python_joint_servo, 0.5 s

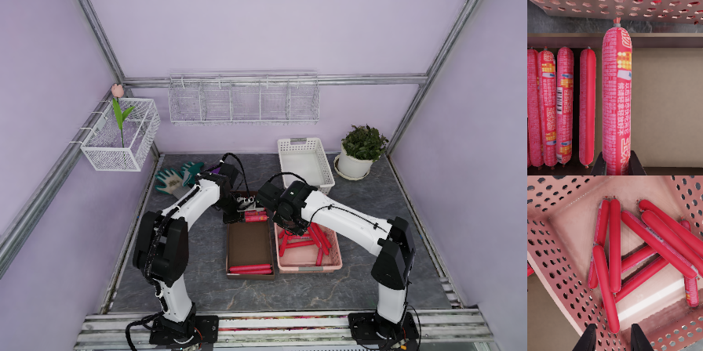R joints 53 111 102 -78 19 83, 274 -36 143, 28 -14 -95, -53 -85 -3, 28. L joints -18 104 80 -57 19 67, 332 135 88, 4 -35 -93, -100 -6 -2, 16. Camera -113 67 870, 64 -1 -77, -2 -100 0
right.servo_j([0.919, 1.940, 1.789, -1.361, 0.325, 1.456])
right.gripper.move(0.028)
left.servo_j([-0.322, 1.815, 1.395, -0.995, 0.323, 1.177])
left.gripper.move(0.016)

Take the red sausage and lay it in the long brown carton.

right.servo_j([0.920, 1.949, 1.804, -1.413, 0.359, 1.485])
left.servo_j([-0.322, 1.805, 1.384, -1.017, 0.328, 1.176])
left.gripper.move(0.009)
